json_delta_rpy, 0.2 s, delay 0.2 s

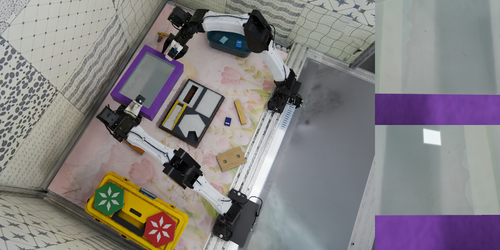R 544 -189 110, 37 61 -70, 90 -5 43, 47. L 559 116 114, 31 -62 -72, -91 4 -42, 46. Camera 158 376 1189, 14 -28 -95, -89 -45 0

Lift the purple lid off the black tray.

{"right": {"position": {"x": -0.4, "y": 1.2, "z": -18.1}, "rotation": {"roll": 0.2, "pitch": 0.2, "yaw": 0.1}, "grip": 0.52}, "left": {"position": {"x": -0.6, "y": -1.1, "z": -18.4}, "rotation": {"roll": -0.1, "pitch": 0.2, "yaw": 0.1}}}
